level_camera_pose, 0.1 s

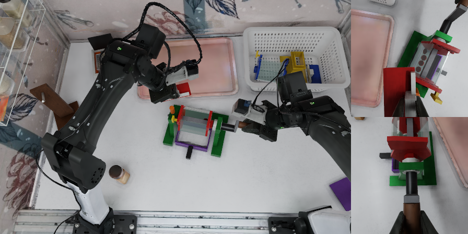R 152 743 289, -59 79 15, 25 0 97, 21. L -59 677 373, 43 90 8, 21 -2 -98, 14. Camera 905, -8 91 40, 100 8 0
R538686322441579515525500597021 L485669343543590508521498402014

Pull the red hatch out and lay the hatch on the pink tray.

R538686322441579515525500597000 L483670353541590516529504404000
